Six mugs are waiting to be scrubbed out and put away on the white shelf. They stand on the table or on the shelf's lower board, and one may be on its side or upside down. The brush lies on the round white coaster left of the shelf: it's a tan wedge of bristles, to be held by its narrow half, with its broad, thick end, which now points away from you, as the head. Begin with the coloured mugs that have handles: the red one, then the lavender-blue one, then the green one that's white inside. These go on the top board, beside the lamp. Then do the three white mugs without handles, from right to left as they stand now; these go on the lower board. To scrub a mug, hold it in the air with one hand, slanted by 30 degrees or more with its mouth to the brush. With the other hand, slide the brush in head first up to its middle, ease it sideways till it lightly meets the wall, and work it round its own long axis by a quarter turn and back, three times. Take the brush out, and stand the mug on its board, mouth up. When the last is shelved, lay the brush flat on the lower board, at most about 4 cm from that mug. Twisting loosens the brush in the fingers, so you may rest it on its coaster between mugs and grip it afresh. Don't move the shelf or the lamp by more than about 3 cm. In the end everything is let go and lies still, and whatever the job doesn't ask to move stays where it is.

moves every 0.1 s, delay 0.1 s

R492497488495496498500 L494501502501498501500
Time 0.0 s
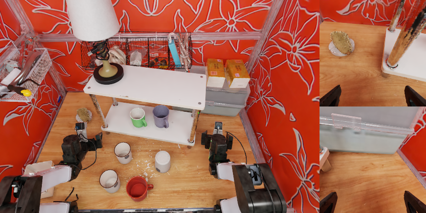C550 R573700369528536589596485476094 L415699370505540591600492498094

R484493475490492496500 L489502504502497501500
R482491471488491495500 L487502505502496502500
R478496466485489494500 L484501506503495502492
R476510462478488493500 L483499507505495503492
R478513465478489493500 L483499507505495503495
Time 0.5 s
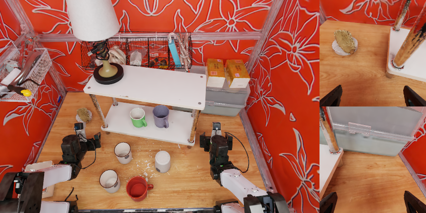C550 R564694359518544588597479490094 L411701371501540592600492502087

R475506468480488494500 L482499507505494504495
R473503469481487494500 L482497507505494504500
R475502472483488494500 L483497507505495504500
R473500472484488494500 L483498508505494504500
R471499472484487494500 L483498510505494504500
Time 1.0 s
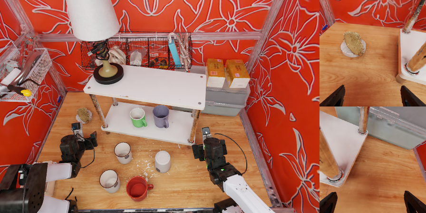C550 R554694350507558581596474510094 L406702373496538593600495507082

R475498475486488495500 L485497509505494503500
R476494476488489496490 L484495511506494504492
R473493475488488497490 L483493513507494504492
R473493477490488497494 L484493514507494504500
R472493478490488498492 L484491515507493504500
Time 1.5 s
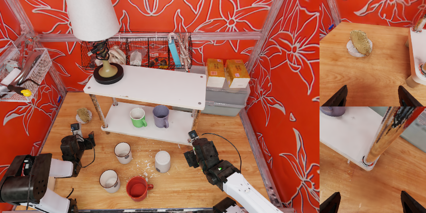C550 R540691342494569572590472534085 L402706375490537592599497512075

R470495477489487498492 L485489517508493504500
R472495478490488499500 L486489516508494504500
R469492478490487500492 L487492516508494504492
R469492477490486500493 L486492516508493504492
R470492478491486500500 L487492515507493504495
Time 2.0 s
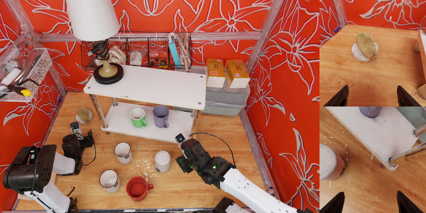C550 R526688334480577561579476556070 L399707379483533593598499519067

R468492477491485500492 L488491516508493504500
R467493476491485500492 L490492516508494504500
R468493478492486500500 L491494515507494504500
R467493478492485501492 L492494514507494503500
R466494477492484501492 L494493515508494503500
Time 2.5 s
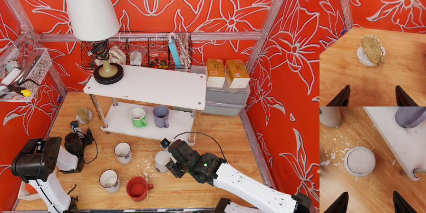C550 R513686327470582549567482572059 L395708383476529593597501525067

R468494479493485501500 L496494514507495503500
R466496478493483501492 L499495514507494503500
R464497478493481501493 L500495514507494503500
R468497481494483501500 L500495513507494502500
R467499482494482501494 L500496511507494502500
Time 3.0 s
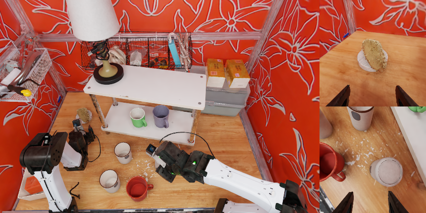C550 R500687320461585534551489585049 L396709387471524593595503530067

R468500484495482502494 L500495510507494501500
R467501485495482502500 L502495510507494501500
R476499489497487503500 L501495508506495500500
R479499492497488503500 L500495506506496500500
R482500494498489503500 L499496505506496500500
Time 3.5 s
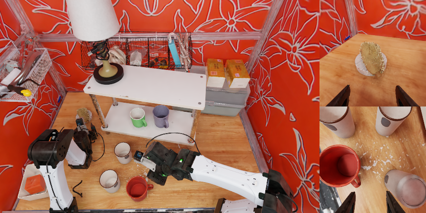C550 R491689316456587521536495593043 L397709390466519592594503534067

R482502495498490502500 L500497505505496499500
R484503496498491502500 L501497505505497499500
R486500497498492503500 L500496505505497499500
R486499497499492503500 L500497505504498499500
R487498497499493503500 L500498504504498499500
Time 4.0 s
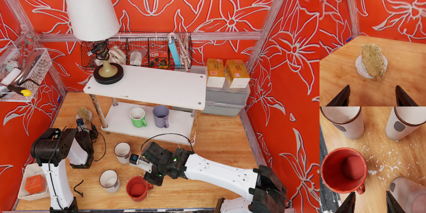C550 R487693314454588514527499596043 L397709391464517592593502537067

R487499498499493502500 L501498504504498499500
R489499499499494502500 L501499504503498500500
R491497499499495502500 L501499504503498500500
R494495498500496502500 L501498503503499500500
R495494499500497502500 L501498503
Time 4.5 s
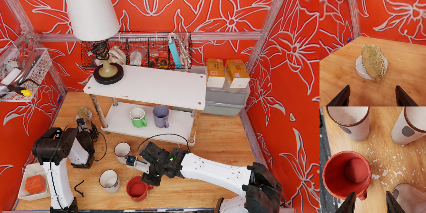C550 R484694314453587510522500598043 L397709391463515591593501538067

R495494499 L501499503
R496495500 L501499502
R497496500 L501499502
R499498499
hold
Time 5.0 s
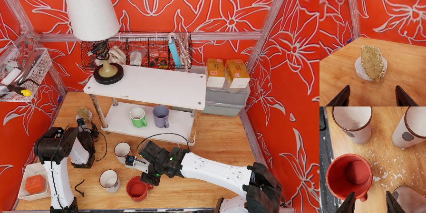C550 R483693314451586510520500598043 L397709392462514592593501538067

hold
hold
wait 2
R494514501
R487525502
R486527503
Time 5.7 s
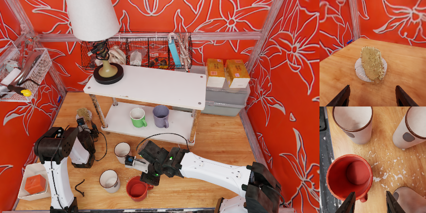C550 R481695314451587509520501598043 L397708392462513592592501538067

R487528502
R489525501
R489523501
R492520500
R494518501
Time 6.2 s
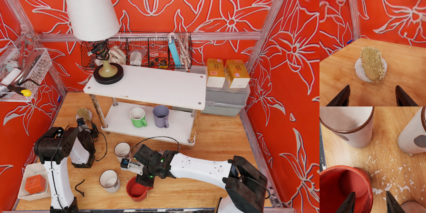C550 R476703315451587508518501598043 L397708392462513592592501538067

R496516501
R497516500
R499516500
R499516499500503499500
R500516500500503499500
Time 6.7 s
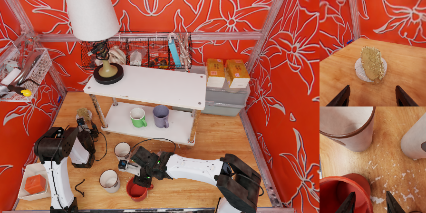C550 R473707316450586509518501598043 L397708392462513592592501538067

R500515499500503498500
R502513499500502498500
R503510499
R504507499
R504507499
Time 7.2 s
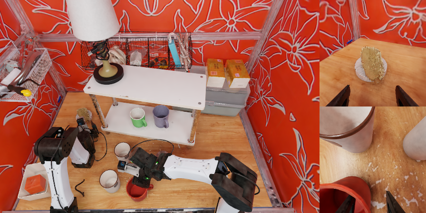C550 R473708316450586508519501598043 L397708392462513592592501538067

R504507499
R504507499
R503505499
R501502500
hold
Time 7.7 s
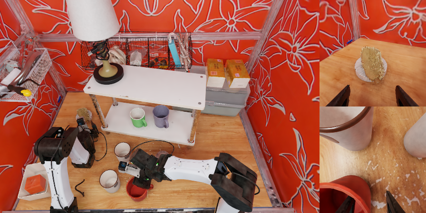C550 R473710315451587510520501598043 L397708392462513592592501538067

hold
hold
R501501500500500500493
R501501500500500500493
R501501500500500500486
R501501500500500500486
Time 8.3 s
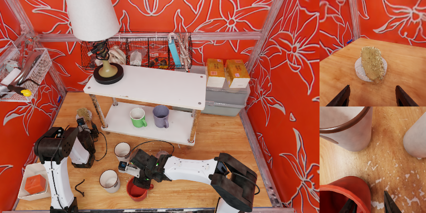C550 R473710316451587510520500598032 L397709392462513592592501538067

R501501500500500499486
R502501500500500499486
R502501500500500499488
R502501500500500499490
R502501500500500499494
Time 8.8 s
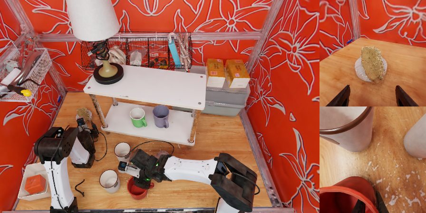C550 R473710315451586509520501598015 L397709392462513592592501538067

R502501500500500499495
R505480501500500499495
R508459502
R521453504
R527448508501499502490
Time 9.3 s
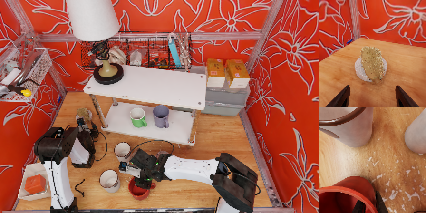C550 R476707315455589508521501598015 L397709392462513592592501538067

R534452510501499503490
R525465506
R526473502499497501490
R529476502499498502490
R537474505499499502490
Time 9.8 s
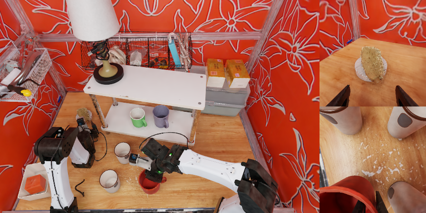C550 R491697319457590510524501597014 L397709392462513592592501538067

R529477503500499503490
R531483501499498502490
R534489501498499502490
R541490504498500502490
R531489502
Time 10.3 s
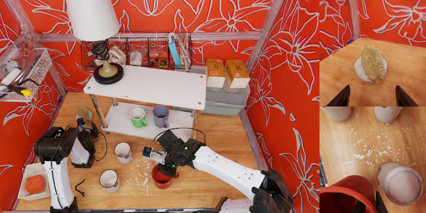C550 R505694323459591511529501596014 L397709392462513592592501538067

R527490504500499503490
R528494508501500504490
R535496513501503504490
R526495509502501504490
R518500511503501506490
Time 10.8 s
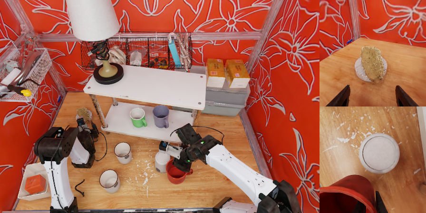C550 R520695329461591515537501593013 L397709392462513592592501538067

R514508515504502507490
R515513520504504508490
R509506519505503508490
R498505515506500508490
R492507510505498508490
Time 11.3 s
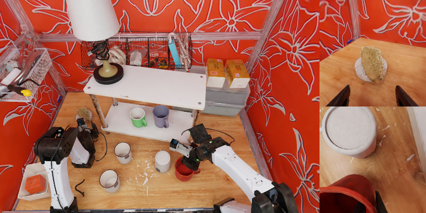C550 R527702333461590518544501590013 L397709392462513592592501538067

R492510507504498507490
R492504507503498506490
R492501508504498506490
R492499508504498506490
R493501505503498506490
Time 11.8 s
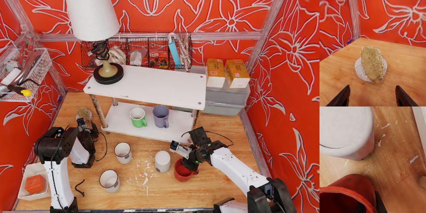C550 R527707334459589519543500590013 L397709392462513592592501538067

R494502504502498505490
R494500505503498505490
R494500505503498505490
R494500505503498505490
R495501504502498505490
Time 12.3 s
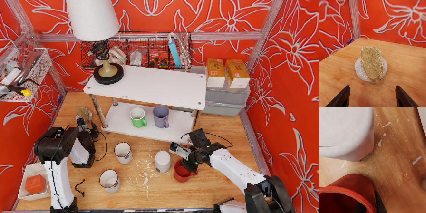C550 R526710334458589520543500590012 L397709392462513592592501538067

R495501503502498504490
R496502502501498503490
R496502501501498503490
R497502501501499502490
R497502501501499502490
R497502501
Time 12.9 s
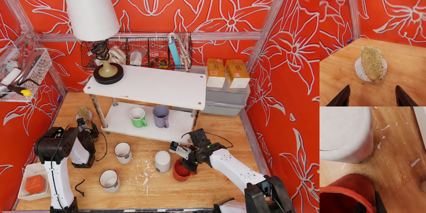C550 R526709335457588521543500590012 L397709392462513592592501538067

R498502501
R498502500
R499503499
R499503499
R500503499
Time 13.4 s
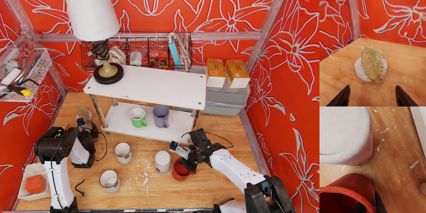C550 R525709335455587521543500590012 L397709392462513592592501538067

R500504498
R501504498
R501504498
R502504498
R502504498
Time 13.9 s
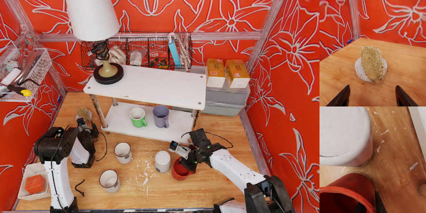C550 R525709335454586522542500591012 L397709392462513592592501538067

R502504497499499499531
R502504497499499499531
R502503497498500499523
R501495501
R500492503
R500492502
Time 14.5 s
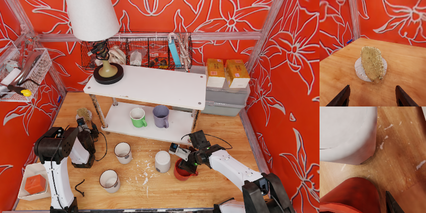C550 R525712334455587520542501591042 L397709392462513592592501538067

R509475498
R518459494
R525445490502500502500
R526442484501498503500
R515460480500495510507
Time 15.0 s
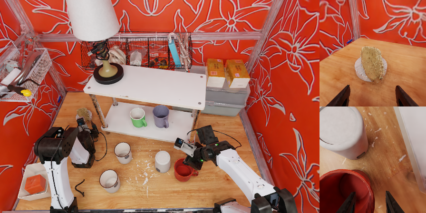C550 R533697335455586526545496589042 L397709392462513592592501538067

R504477479500492517507
R493488480501490523515
R486490482503489527511
R481489484506488528517
R479486487509488530512
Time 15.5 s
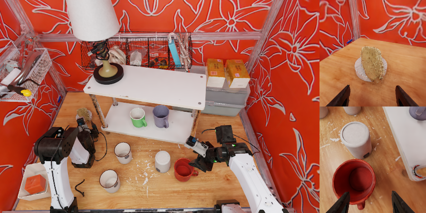C550 R534691330434571525540505592067 L397709392462513592592501538067

R479484490511489530517
R481483492512490529511
R484484494510491523506
R486484495511491523512
R486486494512491525512
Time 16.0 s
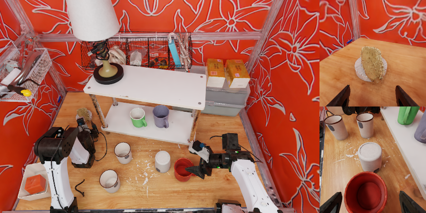C550 R530688328417550525531505595086 L397709392462513592592501538067

R488493493512491527508
R490495493513491529500
R493492497511493522500
R495489498509495515500
R496487499508496509500
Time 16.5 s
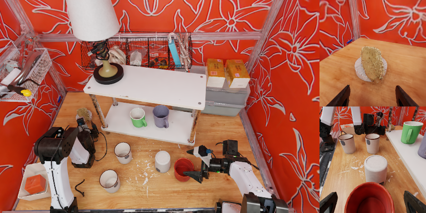C550 R528689327406525522524502597094 L397709392462513592592501538067

R497490498505498506500
R498493497502498505500
R498495497501499505500
R499497496499499504500
R499499497
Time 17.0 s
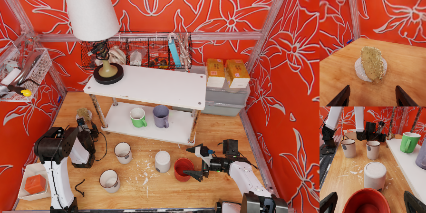C550 R527687326404519521521498598094 L397709392462513592592501538067

hold
hold
hold
hold
R501516499 L496503509
R502531498 L492507519
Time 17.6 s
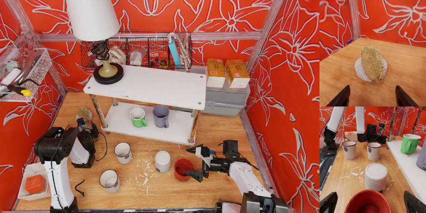C550 R527687326404518521521499598094 L397709392462513592592501538067

R503541499500501499500 L488509526
R503539501503501498500 L487510526
R503524504508501498500 L488508517
R503520507509500498500 L491507514
R503518506509500498500 L492507512
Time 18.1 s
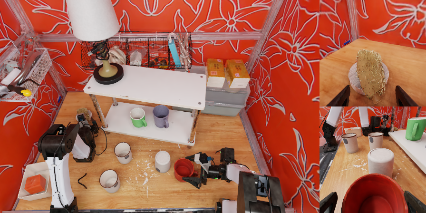C550 R527701324404519521523506597094 L395711401462513592592500538067

R502519505507500498500 L491506513
R502514503507500498500 L492505510
R502511504506500498500 L493505509
R502510505506500498500 L494504508
R502511503504500498500 L493505508
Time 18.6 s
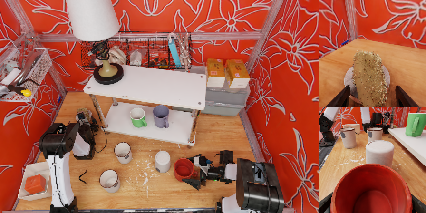C550 R528707325404519522523503597094 L393713405463513592593499538067

R501511502504500499500 L492504507
R501511502504500499500 L492504507
R501511502504500499500 L492504507
R501507503504500499500 L493504505
R502504503504500499500 L494503503
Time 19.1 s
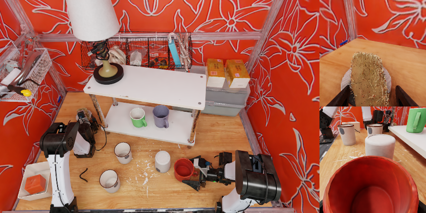C550 R528711324404519522523503597094 L392713407463513592593499538067

R501502502503500499500 L495503502
R501502501 L495503502
L495503501
L495504501
L496504501
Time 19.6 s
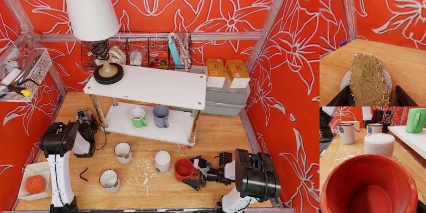C550 R528711325404519522523501597094 L392713407462513592593499538067

L497504501
L499504500
L499504499
L500503499
L500503499
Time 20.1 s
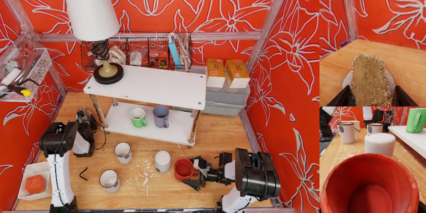C550 R528711325404519522523500597094 L391713408462512592592500538067

L500503499
L500503499
L500503499
L500503499
L500503499
L500503499
L500503499
L500503499
R500500500500500500493 L500503499498499499493
R500500501500500500493 L500503499498499499493
R500500501500500499486 L501503499498500499486
R500500500500500499486 L503503500499501499486
R500500500500500500486 L504503500499501499486
R500500500500500500486 L504503500498501499486
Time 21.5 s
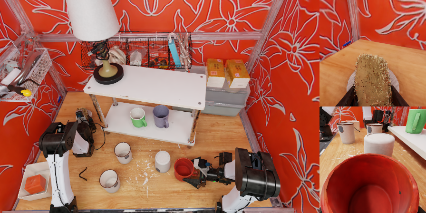C550 R528711325404519523523500597079 L389713407460512591592500540045

R500500500500500500493 L504503500498501500486
R500500500500500500493 L504503500499501500486
R500500500500500500493 L504502500499501500493
L504502500499501500493
R500485500502501499490 L504483494499502500493
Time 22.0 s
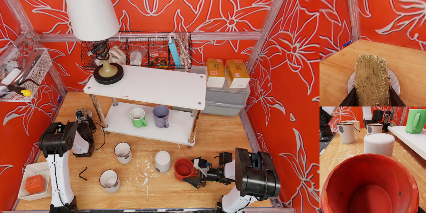C550 R528711325404519523523500597079 L389713407460512591592500540043

R501470500504502498490 L504464487
R502466502507503496490 L505453481495505501490
R502472502507504496490 L503443480495506502490
R503483503504505496490 L500434483497507503490
R502491503501505498490 L497444491501505503490
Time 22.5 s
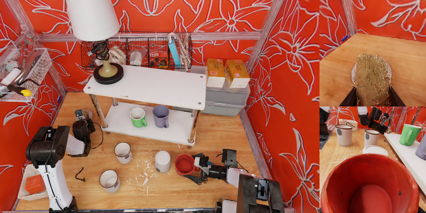C550 R529700327407521529525483595079 L394705399469528591595504532043

R502492504503505497490 L498452487500506504490
R501491506504505497490 L498459481497507504490
R501487510509505495490 L500451475496508505490
R500489508508503496490 L498447484502506505490
R499490509508503496490 L501449483503507505490
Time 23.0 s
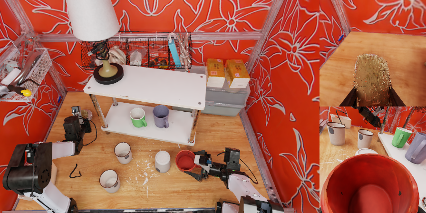C550 R530696330410523536530475592079 L397694390479540589598508519043

R497489510508503495490 L503457480500508504490
R496485513511504494490 L505454474499509504490
R496486512511504495490 L502453482503507504490
R495486515511505495490 L504453483504507504490
R494486516512505495490 L507454482503508503490
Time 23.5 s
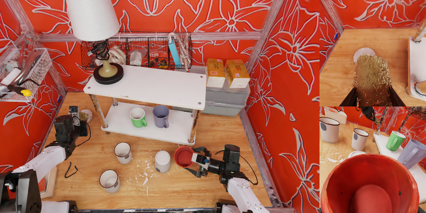C550 R529692333413526542531464588079 L403689377491554584600509505043

R492483518514506494490 L510447479503510503490
R495484516512506495490 L507444488507508503490
R493482517513507495490 L510445489507509503490
R491480519515508495490 L514451486505510502490
R488476520517509495490 L518450481505512502490
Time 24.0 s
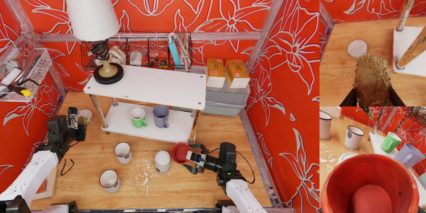C550 R525690336416528547531455583079 L408682367501562579600507493043

R492477519516508497490 L515450488508510502490
R492474520516510498490 L518450490509511501490
R490472520517511498490 L520453489507512501490
R485469520519511498490 L525450486507514500490
R490469519518511499490 L519451493510511500490
